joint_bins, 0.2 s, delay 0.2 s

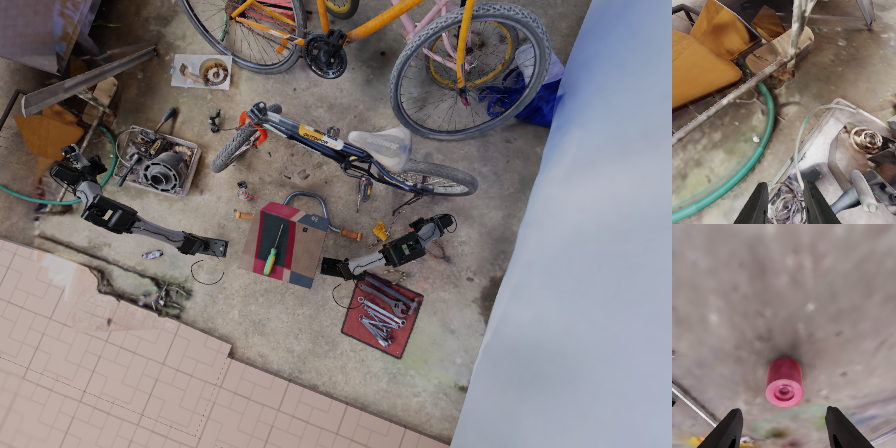R joints -54 130 85 -44 0 -4, 240 -660 62, 1 0 -100, -77 -64 -1, 59. L joints 67 124 93 -7 28 20, 302 833 233, 70 43 -57, 53 -85 1, 26. Camera 99 -269 1445, 8 1 -100, 17 -99 1

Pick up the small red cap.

128 132 127 132 128 128 165 128 128 128 128 128 128 75
